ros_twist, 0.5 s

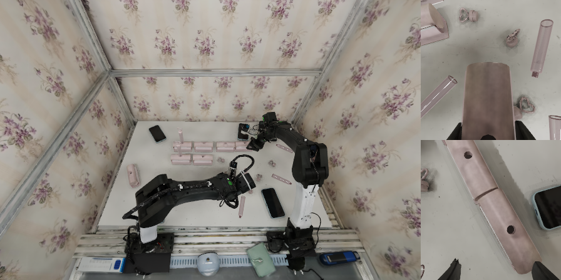R 474 -191 103, 30 42 -85, 87 -48 7, 67. L 229 -36 107, 59 -5 -81, -25 -96 -13, 46. Camera -133 56 875, 63 -2 -77, -2 -100 1

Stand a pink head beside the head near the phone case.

right_twist: {linear: {x: -0.055, y: -0.082, z: -0.006}, angular: {x: 0.05, y: 0.12, z: -0.67}}
right_gripper: {position: 0.056}
left_twist: {linear: {x: 0.117, y: -0.073, z: 0.036}, angular: {x: -0.01, y: 0.03, z: -0.68}}
left_gripper: {position: 0.041}
